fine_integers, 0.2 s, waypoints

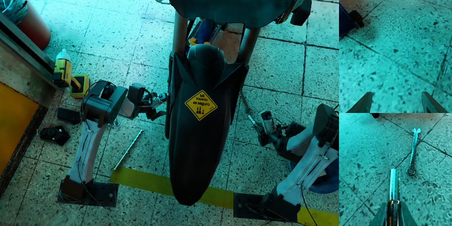R 327 -345 119, 60 40 -69, 53 -85 -3, 21. L 404 87 81, 27 -68 -68, -93 -38 2, 70. Camera 57 -8 1165, 28 5 -96, 7 -100 -3
32704,-34550,11948,-25876,-7183,-10937,2083,40383,8691,8084,20949,-14015,9035,7000

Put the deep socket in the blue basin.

31690,-38479,14057,-27157,-4891,-11463,0,40369,8689,8070,20949,-14012,9025,6995
